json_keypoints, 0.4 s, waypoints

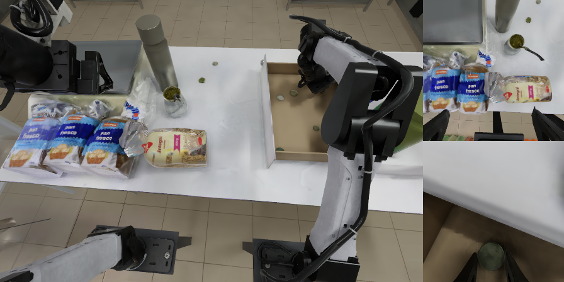R 540 -320 47, 24 -56 -80, -92 -40 0, 29. L 277 257 313, 47 0 -88, 2 -100 1, 92. Camera 52 -1 566, 44 6 -90, 8 -100 -3
{"right": {"points": [510.8, -253.2, 142.0, 562.5, -310.0, 46.6, 517.3, -329.6, 46.5]}, "left": {"points": [220.3, 256.2, 418.9, 277.9, 200.6, 313.5, 275.7, 312.4, 312.7]}}

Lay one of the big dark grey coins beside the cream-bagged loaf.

{"right": {"points": [418.2, -185.9, 207.0, 492.8, -208.9, 113.1, 466.9, -246.0, 112.4]}, "left": {"points": [220.3, 256.2, 419.1, 277.9, 200.6, 313.7, 275.8, 312.4, 312.9]}}
